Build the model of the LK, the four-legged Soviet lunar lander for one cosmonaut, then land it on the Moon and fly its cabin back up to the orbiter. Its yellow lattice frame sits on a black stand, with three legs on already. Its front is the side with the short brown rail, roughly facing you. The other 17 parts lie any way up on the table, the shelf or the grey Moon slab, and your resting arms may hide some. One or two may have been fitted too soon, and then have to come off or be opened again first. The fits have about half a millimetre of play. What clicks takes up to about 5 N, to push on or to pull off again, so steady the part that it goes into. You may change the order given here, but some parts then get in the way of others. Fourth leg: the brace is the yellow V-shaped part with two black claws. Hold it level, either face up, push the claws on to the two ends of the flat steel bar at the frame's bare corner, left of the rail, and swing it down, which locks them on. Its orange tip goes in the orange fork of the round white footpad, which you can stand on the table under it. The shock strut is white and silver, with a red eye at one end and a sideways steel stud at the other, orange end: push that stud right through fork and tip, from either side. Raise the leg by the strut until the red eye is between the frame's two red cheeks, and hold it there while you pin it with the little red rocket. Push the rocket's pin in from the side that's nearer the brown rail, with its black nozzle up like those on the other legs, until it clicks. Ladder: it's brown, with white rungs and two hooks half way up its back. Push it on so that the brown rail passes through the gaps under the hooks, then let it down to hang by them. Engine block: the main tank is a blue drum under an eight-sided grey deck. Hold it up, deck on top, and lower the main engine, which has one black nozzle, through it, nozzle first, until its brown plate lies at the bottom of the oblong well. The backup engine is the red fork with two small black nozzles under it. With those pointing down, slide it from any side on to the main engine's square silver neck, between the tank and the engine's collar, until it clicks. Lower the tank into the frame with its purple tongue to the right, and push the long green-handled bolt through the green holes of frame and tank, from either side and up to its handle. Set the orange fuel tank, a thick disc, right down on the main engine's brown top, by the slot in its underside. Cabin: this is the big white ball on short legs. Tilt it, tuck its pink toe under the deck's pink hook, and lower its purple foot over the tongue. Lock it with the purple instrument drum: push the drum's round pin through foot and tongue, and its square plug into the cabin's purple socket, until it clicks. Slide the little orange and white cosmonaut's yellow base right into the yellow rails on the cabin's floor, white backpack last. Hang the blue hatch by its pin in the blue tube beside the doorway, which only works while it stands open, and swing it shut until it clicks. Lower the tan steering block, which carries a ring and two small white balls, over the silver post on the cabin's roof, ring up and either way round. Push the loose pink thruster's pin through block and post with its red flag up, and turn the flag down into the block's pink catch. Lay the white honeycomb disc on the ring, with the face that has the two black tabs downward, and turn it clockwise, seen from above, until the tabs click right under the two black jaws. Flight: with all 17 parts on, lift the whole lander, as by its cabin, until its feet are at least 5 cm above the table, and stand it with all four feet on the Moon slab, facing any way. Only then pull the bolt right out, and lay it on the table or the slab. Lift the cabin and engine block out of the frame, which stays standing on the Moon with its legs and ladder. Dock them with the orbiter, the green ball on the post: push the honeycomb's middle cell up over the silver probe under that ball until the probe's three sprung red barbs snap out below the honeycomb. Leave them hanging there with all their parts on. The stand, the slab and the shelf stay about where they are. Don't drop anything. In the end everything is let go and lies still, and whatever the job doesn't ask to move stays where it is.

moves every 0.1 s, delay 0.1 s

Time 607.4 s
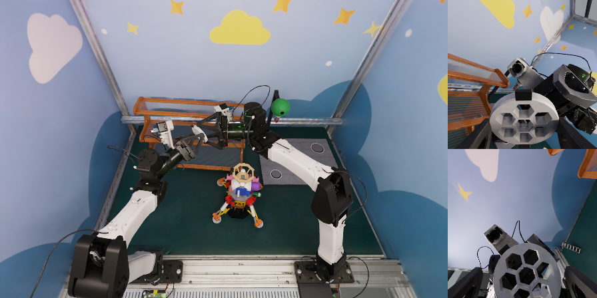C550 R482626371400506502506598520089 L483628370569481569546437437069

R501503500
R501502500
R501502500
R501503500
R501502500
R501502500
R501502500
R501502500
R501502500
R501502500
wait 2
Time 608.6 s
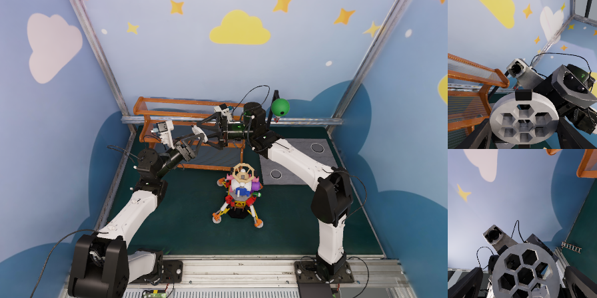C550 R482627371400507502507598519089 L483628370569481569546437437069

hold
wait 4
R500501500501499500466
R500501500501499500466
R500501500501499500481
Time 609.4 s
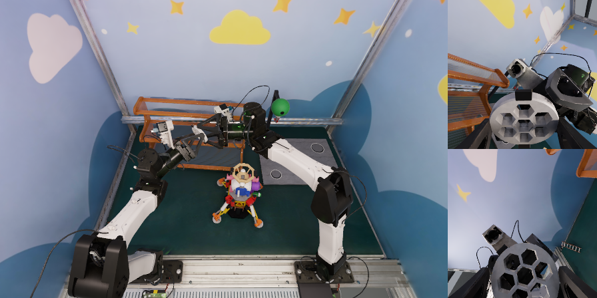C550 R482627371400507502507598519069 L483627370569481569546437437069

R499500499501499500487
R499500500501500500487
R499500500501500500487
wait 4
L500501500499500500519
L500501500499500500519
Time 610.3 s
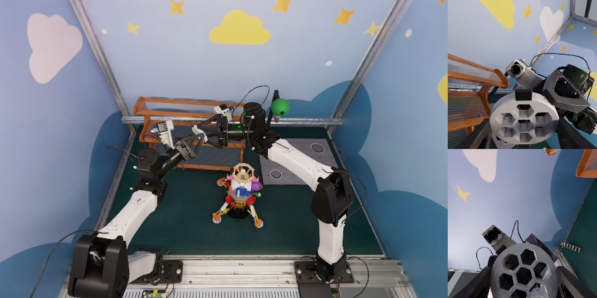C550 R482627371400507502507598519069 L483627370569481569546437437072

L500501500500500500515
hold
hold
hold
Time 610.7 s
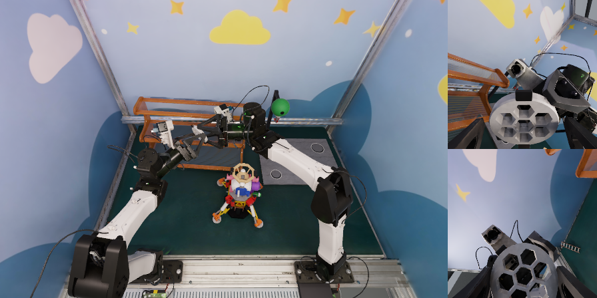C550 R482627371400507502507598519069 L483628370570481569546437437087

L501500500
L501500499500501500500
L499502496
L496503493
L491504487499502500500
L487507481
L486511479498502500500
L488514481497502500500
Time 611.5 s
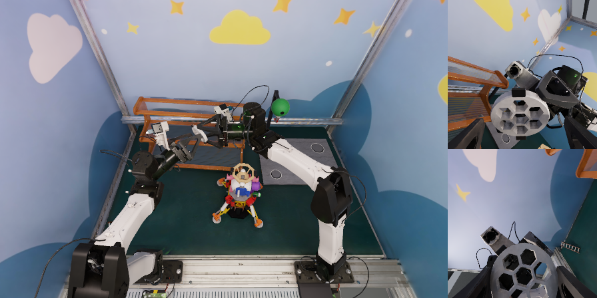C550 R482627371400507502507598520069 L478626366569480569546439436087

L491515485497502500500
L493514489496502499500
L495513491497502499500
L497511493497502499500
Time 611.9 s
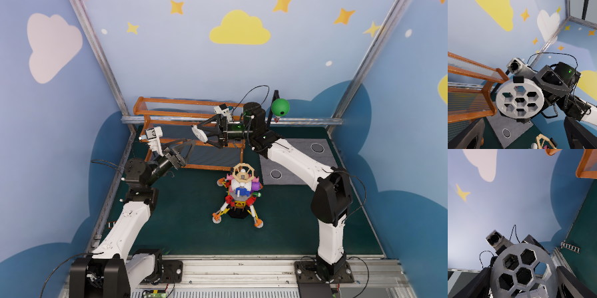C550 R482627371400507502507598520069 L475628362569480569546438436087

L497510493
L496509493498500500500
L494509492
L494509493
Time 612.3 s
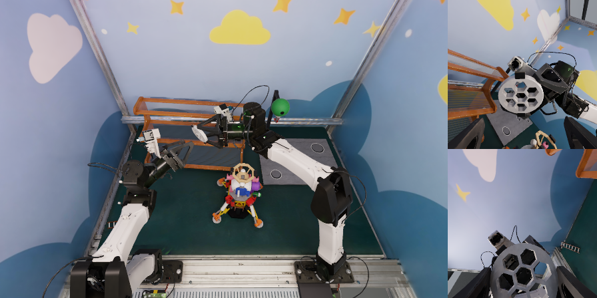C550 R482627371400507502507598520069 L473628361569480569546439436087

L496510495
L499512498497501499500
L501512498497501499500
L501512499497500499500
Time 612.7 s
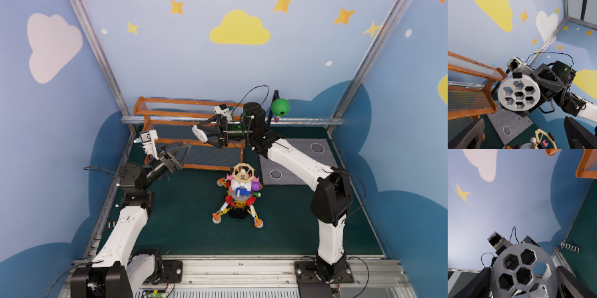C550 R482627371400507502507598520069 L472628360570480569546439435087

L501510499497500499500
L501509499
L501509499
L500509499
L500509499
L500509499
L501509499
L501509499
L501509499
L500509499
L500509499
L500507500
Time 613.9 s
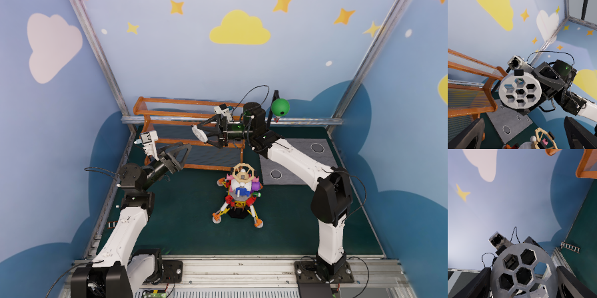C550 R482627371400507502507598520069 L472629359570480569546438436087

L501506500
L500506500
L500506500
L500506500
L501506500
L500506500
L500506500
L500506500
L500506500
L500506500
R505512496505498494490 L510507490507509507500
R510523491510496488490 L520508480516517515500
R517528486516495482490 L528526479519525522500
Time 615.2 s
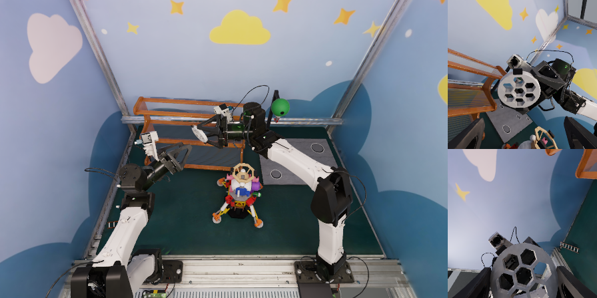C550 R483629371401510502510597523069 L474629358574480564545443431087

R525526481520493479490 L529542482519529526500
R535518478526492477490 L529555487515530526500
R543511475531492476490 L529559489513531525500
R549505473537491474490 L527543487514528521500
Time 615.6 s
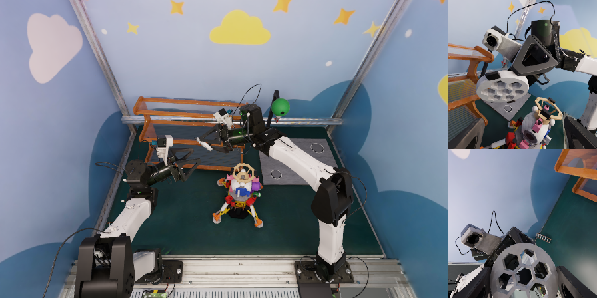C550 R488638368405531499527587542069 L482644356591493540534462414087

R552503472540490472490 L524530488514526517500
R554504473542490470490 L519521487512521513500
R556508474543490468490 L515520487509518510500
R556510473541491468490 L512521487505515508500
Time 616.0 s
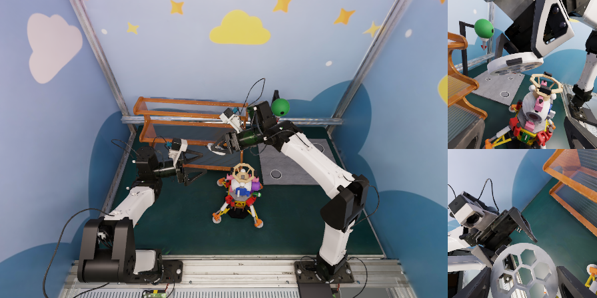C550 R500637362415552508540554574069 L488649354598503520520480404087

R555511472539491468490 L511520487503513507500
R548514469532492472490 L510519487502512507493
R539515467526492476490 L510518486502512506493
R529520472516493482490 L510517485502512507488
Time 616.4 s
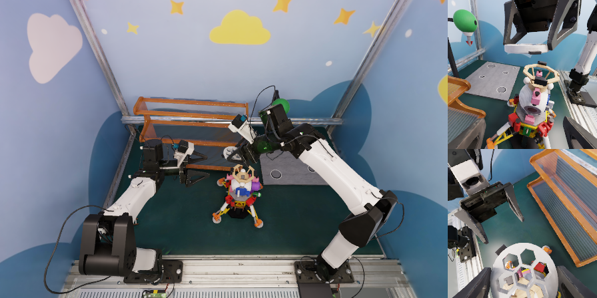C550 R513638354428565524543513589069 L491652353599510510512489401081

R523523477509495486490 L510518483502512507492
R516520486504497491490 L512516488504512507479
R511514489501498494490 L513515494505511508483
R507506491501499497490 L522516497504511508485
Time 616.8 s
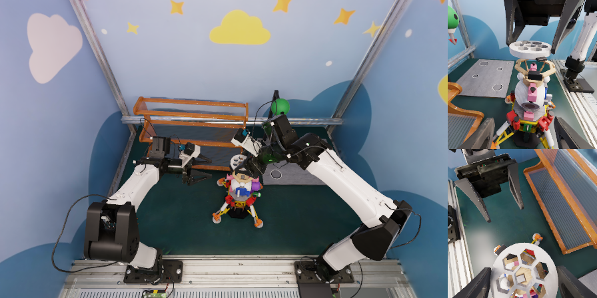C550 R518643351435571527541503591069 L494655352599517501501497400057

R506501491 L529516496503512507493
R506501491 L525515490500510505495
R506501491 L517512489497506503500
R506501491 L507508491496503502500
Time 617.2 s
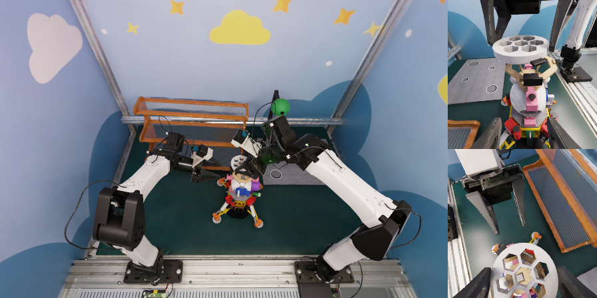C550 R518643351435571528541502591069 L503658350597523491490502400050

R505501490 L503506494496501501500
R505501490 L501506495496501501500
R506501490 L500505495496501500500
R506501490 L500505495495501500500
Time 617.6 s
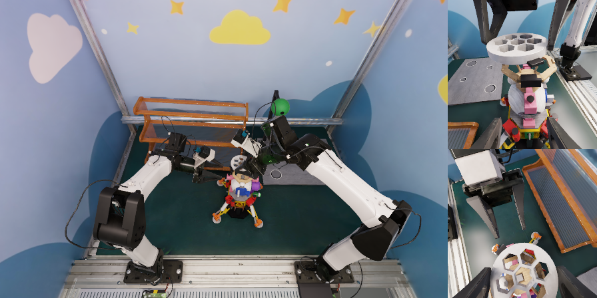C550 R518643351435571528541502591069 L503658351597523491490502400050

R506501490 L500505495495501500500
R506501490 L501505494495501500500
R506501490 L501505494495501500500
R504500492 L501505494495501500500
R502500494 L500505495495501500500
R501503496 L500505495495501500500
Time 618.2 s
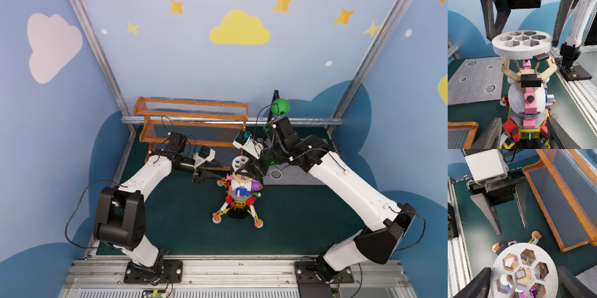C550 R519642349435570528540501592069 L503658351597523491490502400050

R501504497 L501505495496501500500
R501504497 L500505495495501500500
R501505498 L500505495496501500500
R501504498 L500505495496501500500
R501504498 L500505495496501500500
R501504497 L501505495496501500500
R502505498 L501505495496501500500
R501505498 L501505495496501500500
R501504498 L501504496496501500500
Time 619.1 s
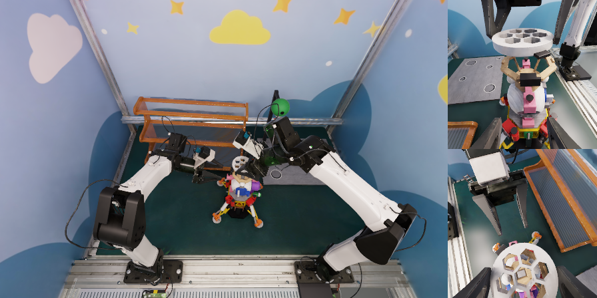C550 R519643349435570528540501592069 L503659350597524491490502400050

R501504498 L501503496496501500500
R501504498 L501503496496501500500
R501504498 L501503496496501500500
R501504498 L501503496497501500500
R501504498 L501503497497501500500
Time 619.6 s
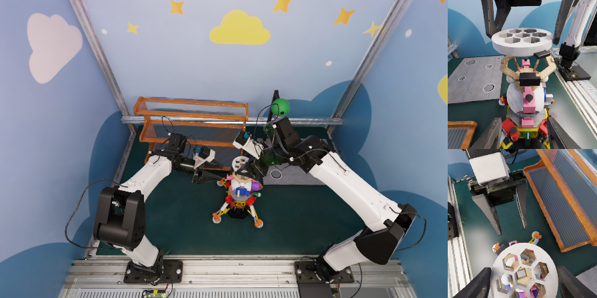C550 R519643349435570528540501592069 L503659350597524491490501400050

R501504498 L501503497497501500500
R501504498 L501503497497501500500
R501503498 L501503497
R500502499 L501503497
L501503497
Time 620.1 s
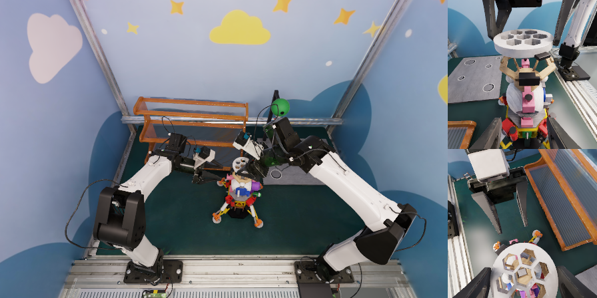C550 R519643349435571527540501592069 L503659350597524491490500400050

L501502498
L501502498
L501502498
L501502498
L501502498
L501502498
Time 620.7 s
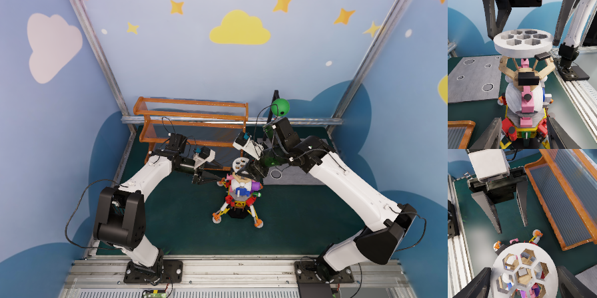C550 R519643348435571527540501592069 L503659350597524490490499400050

hold
hold
hold
L505501500500500500500
L509501501501499500500
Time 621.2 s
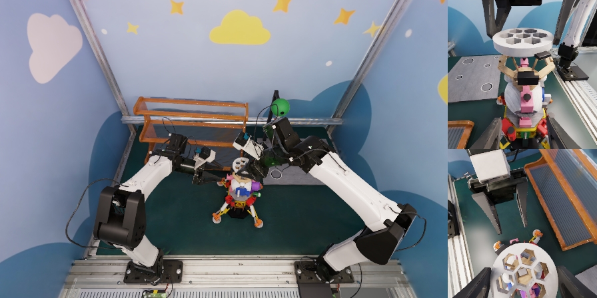C550 R519643348435571527540501592069 L503659349597524490490499401050

L513501500
L513499501
L513496503503497500500
L511493504505497500500
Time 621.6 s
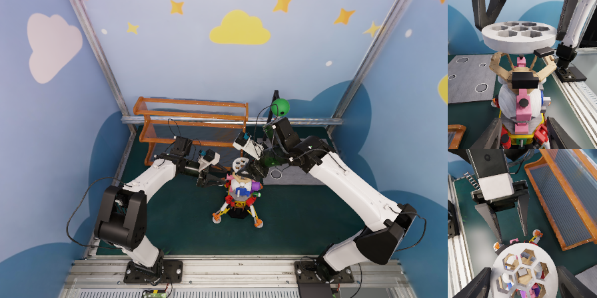C550 R519643348435571527540501592069 L507662348596524488488496401050

L509493504505497500500
L507493504504497500500
L507495502504498500500
L507495501503498500500
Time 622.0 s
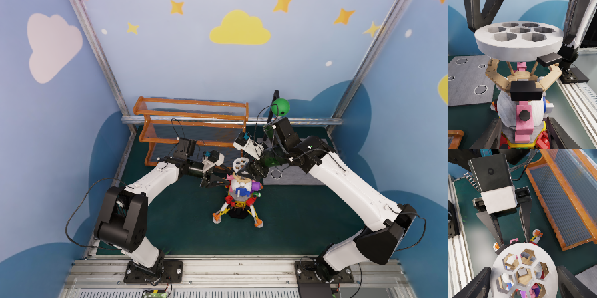C550 R519643348435571527540501592069 L510663348596524488488496401050

L506495501503498500500
L503494502503498500500
L500493504504497500500
L499493504504498500500
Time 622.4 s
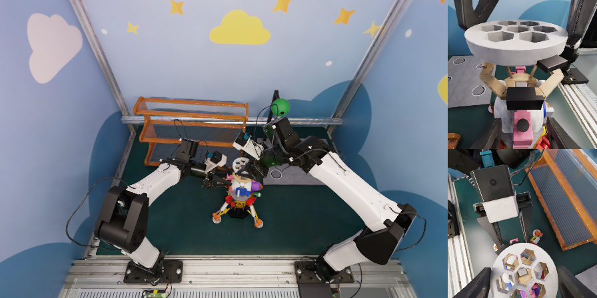C550 R519643348435571527540501592069 L512663347596524487488496401050

L499493503504498500500
L499493503504498500500
L499493503504498500500
L499493503504498500500
L499493503504498500500
L499493503504498500500
L499493503504498500500
L499494502503498499500
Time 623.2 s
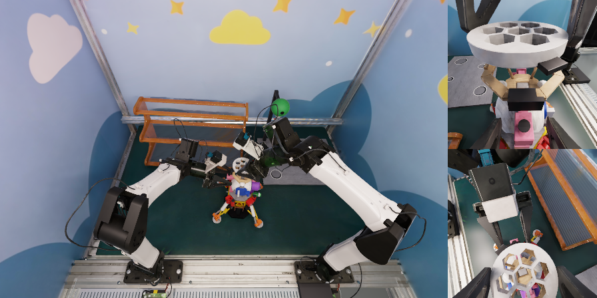C550 R519643348435571527540501592069 L512662347596524489489498401050

L500497502
hold
hold
hold
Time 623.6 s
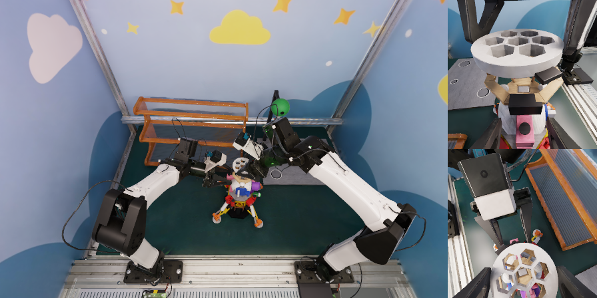C550 R519644349435571527540502592069 L512661348597524490490500401050

L499501501499500501495
L499501500499500501495
L500501500500500501492
L500500500500500500492
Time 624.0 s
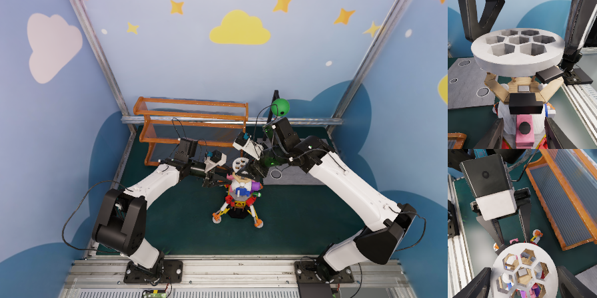C550 R519644349435571527540501592069 L512661348597524490490499401043

L500500500500500500492
L500500501500500500492
L500500500500500500492
L500500500501500500492
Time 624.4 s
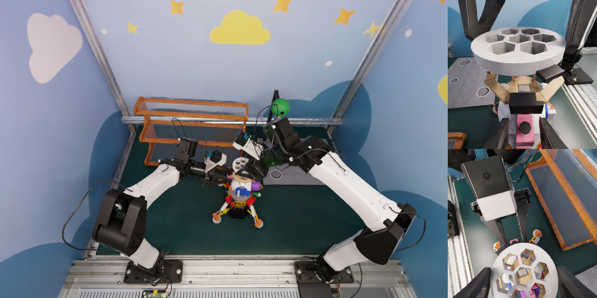C550 R519643349435571527540501592069 L512661348597524490490499401031

L500500500500500500492
L500500500500500500492
L500500500500500500492
L500500500500500500492
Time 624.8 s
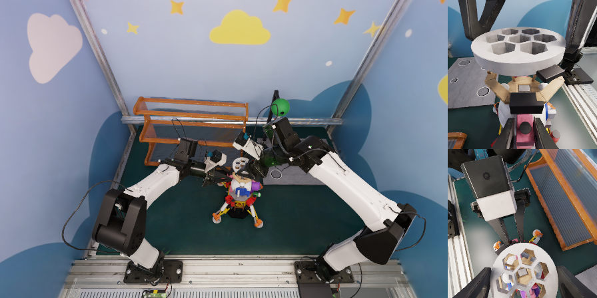C550 R519643349435571527540501592069 L512661348597524490490499400020

L500500500500500500492
L500500500500500500493
L500500500500500500493
L500500500500500500495
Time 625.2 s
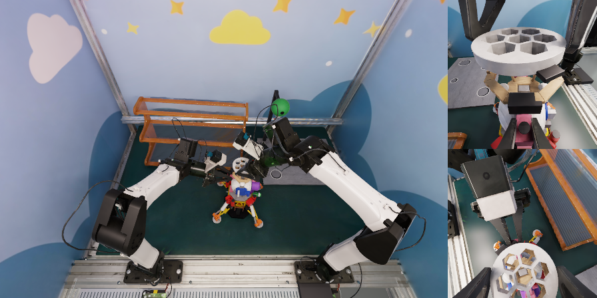C550 R519643349435571527540501592069 L512661348597524490490499400016

L500500501500500500506
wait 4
R501503500501500501490
R501505500
R502508499
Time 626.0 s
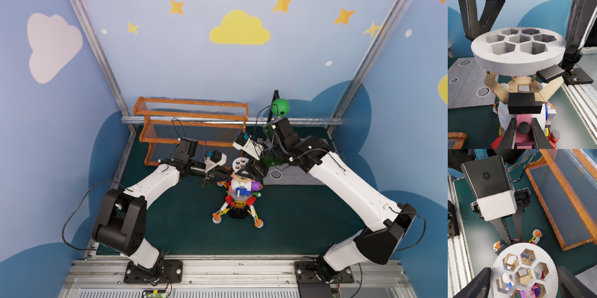C550 R519644349435571527540501592069 L512661348597524490490499400016

R503509497
R504507496
R505501496503499502490
R504496497503500503490
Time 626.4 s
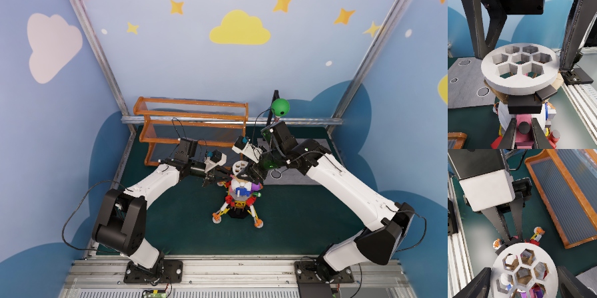C550 R519648348436572526540502592069 L512661348597524490490499400016

R503496498503500502490
R503497498502500502490
R503497499
R503497498
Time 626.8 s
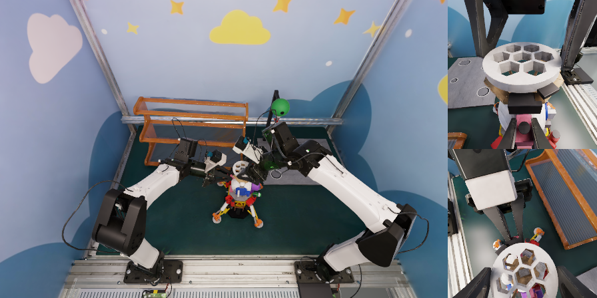C550 R519648348436572526540502592069 L512661348597524490490499400016

R503497498
R503497498
R503497498
R503497498
R503497499
R502498500
hold
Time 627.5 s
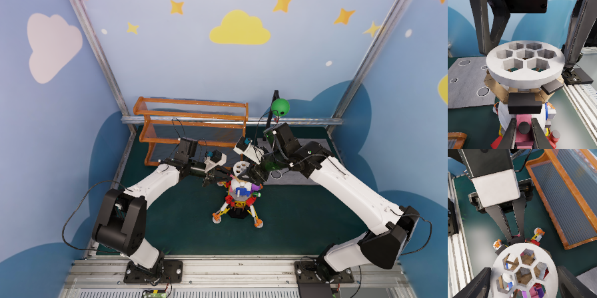C550 R520647347435571527539501592069 L512661348596524490490499401016

hold
hold
hold
hold
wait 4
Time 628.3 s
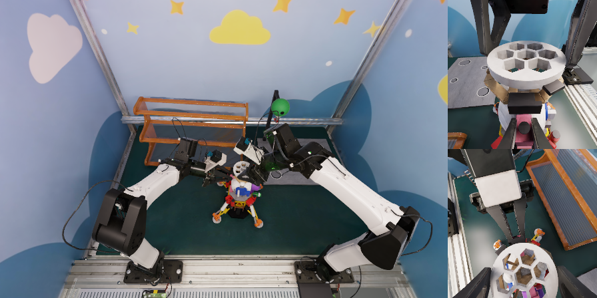C550 R520647347434571527539501592069 L512661348596524490490499401016

R502500502
R502500501
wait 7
R499502501
R499505501501500501490
R499507501
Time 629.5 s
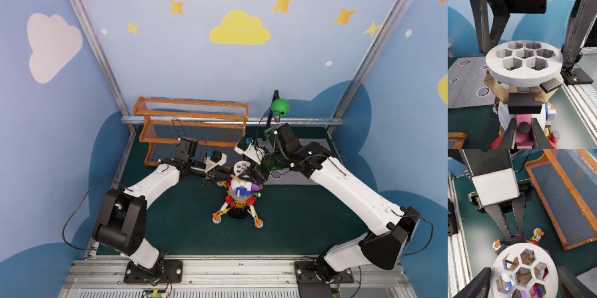C550 R520648348434570527539501592069 L512661348596524490490499401016

R500508501500500500490
R499503502
R499501501
R499502501
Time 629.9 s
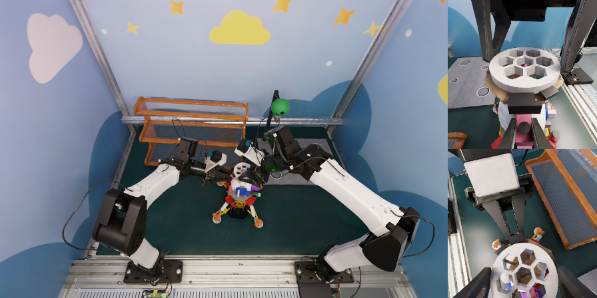C550 R520650347434571527539501592069 L512661348596524490490499401016

hold
hold
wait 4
R501501503500507500490
R502501505500513500490
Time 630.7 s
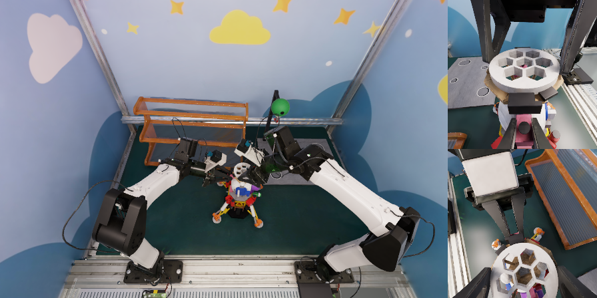C550 R520650348434570527540501592069 L512661348596524490490499401016

R502500506500518500490
R503500505499520500490
R502500504499519499490
R501500502499517499490
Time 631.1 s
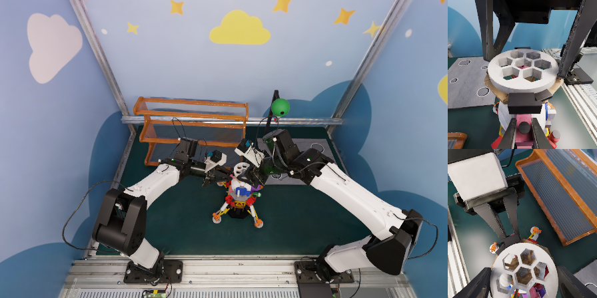C550 R521650348439570536552501586069 L512661348597524490490499401016

R501500502500512499490
R501500502500509500490
R501500502500506500490
R500500501500504500490
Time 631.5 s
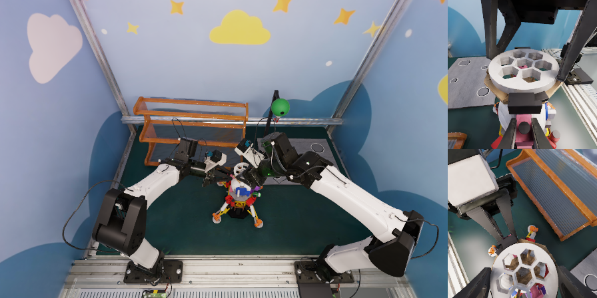C550 R521650348442571540558501581069 L512661348597524490490499401016

R500500501500503500490
hold
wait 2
R501500502500507500508
R502500503500511500500
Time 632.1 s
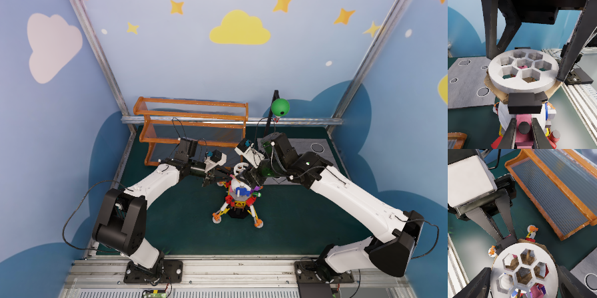C550 R521650348443571541560501580069 L512661348597524490490499401016

R502500503500513500500
R502500504500513500500
R502500503500512500500
R503500503500512500500
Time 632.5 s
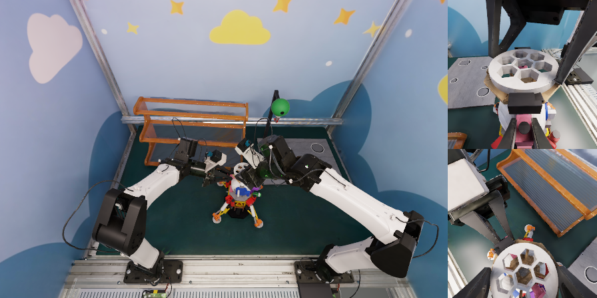C550 R521650348447571547568501574070 L512661348597524490490499401016

R503500503500512500500
R503500503500512500500
R503500503500513500500
R503500503500513499500
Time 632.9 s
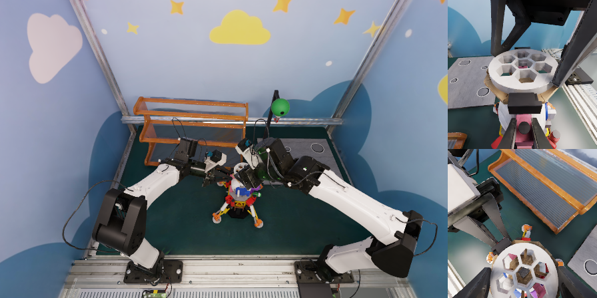C550 R521650348452571552575501567070 L512661348597524490490499401016

R502500503500511499500
R501500502500510499500
R500500502499507499500
R500500502499505499500
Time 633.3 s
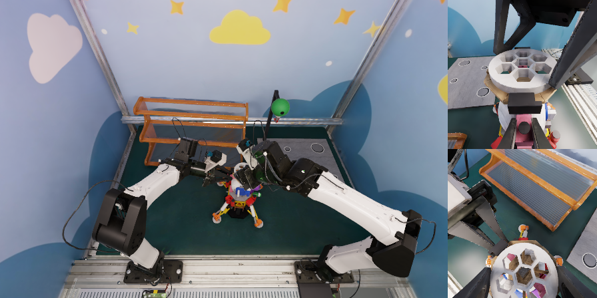C550 R521650348457570556580501561070 L512661348597524490490499401016

R499500502499504499500
R499500502499504500500
R499500503499504500500
R499500503499503499500
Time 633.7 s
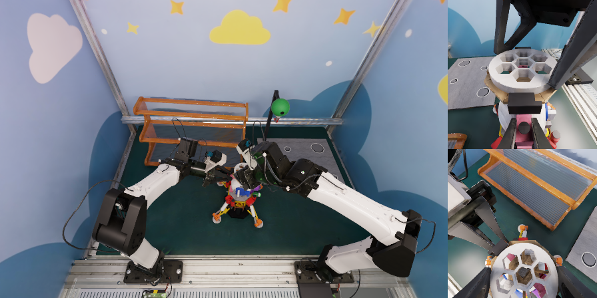C550 R521650348457570557580501560070 L512661348597524490490499401016

R499500503499503499500
R499500503499503499500
R499500503499503499500
R499500503499503499500
R500500502499503500500
R500500502
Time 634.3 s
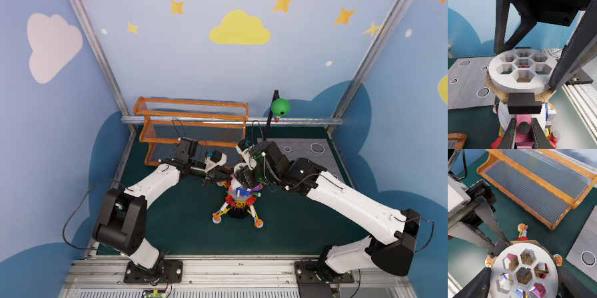C550 R521650348458571556580500560070 L512661348597524490490499401016

R500500502
R500500502
R500500502
R500500503
R500500502
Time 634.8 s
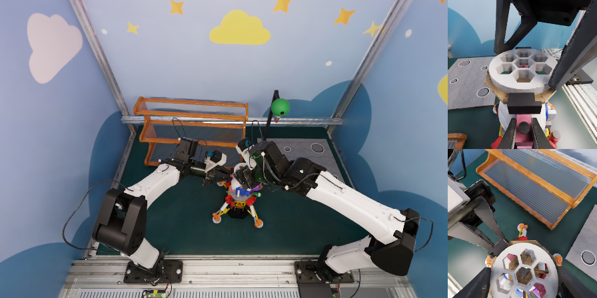C550 R521650348458571557581500559070 L512661348597524490490499401016

hold
R500500501500500500500
hold
R500500500
R500500500500500500519 L500500500500500500519
R500500500500500500519 L500500500500500500519
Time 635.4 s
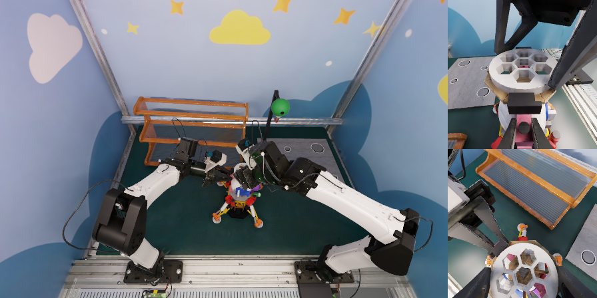C550 R521650348459571557582501558076 L512662348596524490490499400022

R500499500501498499512 L500499499501501500513
R499498499501497499500 L500499498
R499498498501496499500 L500498497
R499498498501496499500 L500498497
